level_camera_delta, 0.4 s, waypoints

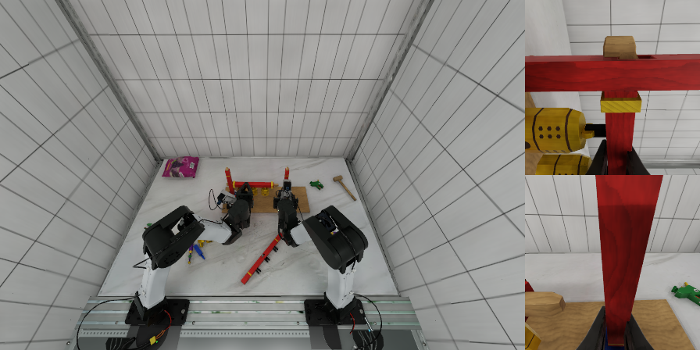R 99 689 489, 8 14 99, 100 -2 -8, 16. L -75 655 491, 3 1 100, 0 -100 1, 18. Camera 794, -1 77 64, 100 1 0

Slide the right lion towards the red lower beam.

R484500492498495502484 L500500500500501500485
